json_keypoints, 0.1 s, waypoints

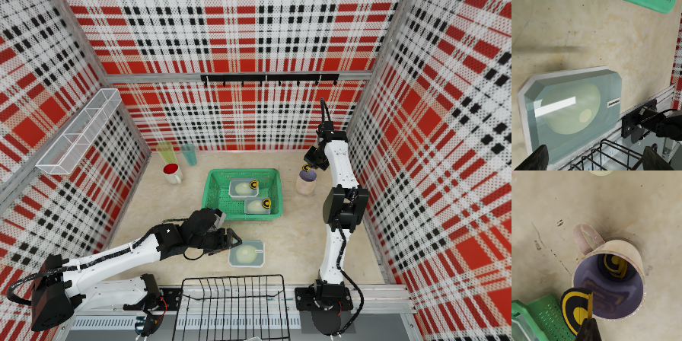R 485 -317 178, 33 9 -94, -55 -79 -27, 2. L 149 19 136, 15 -68 -72, -3 -73 68, 74. Camera -123 -72 866, 65 1 -76, 0 -100 -1
{"right": {"points": [445.3, -328.1, 290.3, 491.4, -308.2, 180.8, 479.5, -325.5, 174.8]}, "left": {"points": [131.4, 100.0, 222.4, 147.9, -15.3, 167.4, 150.4, 53.3, 103.9]}}

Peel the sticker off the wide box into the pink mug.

{"right": {"points": [448.4, -330.5, 278.2, 493.9, -313.7, 168.0, 482.5, -329.2, 162.7]}, "left": {"points": [133.3, 106.1, 212.2, 149.7, -4.1, 147.9, 150.0, 68.5, 90.3]}}
